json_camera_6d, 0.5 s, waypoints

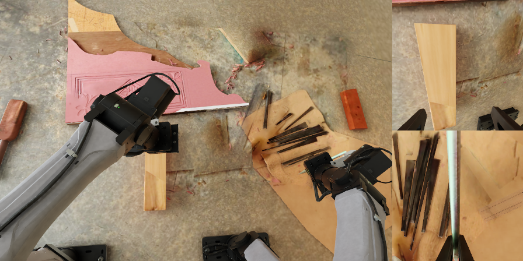R 357 114 669, 19 -2 98, 47 88 -7, 8. L -97 38 576, 12 26 96, 99 -9 -10, 80. Camera 712, 14 -28 -95
{"right": {"position": [0.357, 0.114, 0.669], "rotation": [0.860, -0.478, -0.176, 0.474, 0.878, -0.068], "gripper": 0.008}, "left": {"position": [-0.097, 0.038, 0.576], "rotation": [-0.061, -0.962, 0.267, 0.991, -0.090, -0.100], "gripper": 0.080}}

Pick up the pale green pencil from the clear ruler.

{"right": {"position": [0.281, 0.029, 0.640], "rotation": [0.285, -0.806, -0.518, 0.923, 0.376, -0.076], "gripper": 0.000}, "left": {"position": [-0.076, 0.008, 0.541], "rotation": [-0.040, -0.960, 0.276, 0.927, -0.138, -0.349], "gripper": 0.072}}
